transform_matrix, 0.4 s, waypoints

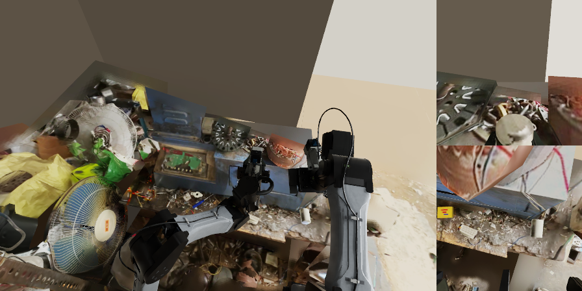R 275 -278 321, 48 0 -88, -3 -100 -2, 92. L 406 -143 308, 97 -22 12, -22 -97 0, 24. Camera -102 -25 902, 68 1 -73, -2 -100 -3
right matrix: 0.879 -0.026 0.477 0.275 -0.031 -1.000 0.003 -0.278 0.476 -0.017 -0.879 0.321; gripper: 0.092
left matrix: -0.117 -0.223 0.968 0.406 0.026 -0.975 -0.221 -0.143 0.993 -0.001 0.120 0.308; gripper: 0.024

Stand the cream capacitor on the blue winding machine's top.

right matrix: 0.878 -0.025 0.477 0.275 -0.030 -1.000 0.003 -0.278 0.477 -0.017 -0.879 0.321
left matrix: -0.138 -0.232 0.963 0.407 0.030 -0.973 -0.230 -0.145 0.990 -0.003 0.141 0.322; gripper: 0.000
